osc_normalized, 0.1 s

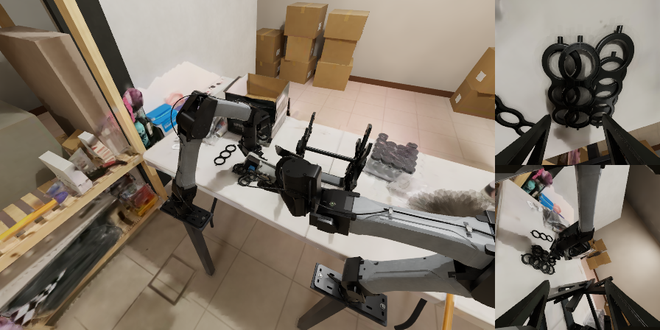R 129 20 313, 73 66 -14, 45 -32 84, 79. L 340 189 65, -1 -4 -100, -52 -85 4, 72. Camera -276 -107 706, 63 32 -71, 45 -89 0

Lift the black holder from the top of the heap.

[-0.017, 0.132, -0.126, -0.113, -0.064, 0.032, -0.70, -0.006, -0.002, -0.012, 0.010, 0.003, -0.004, -0.56]
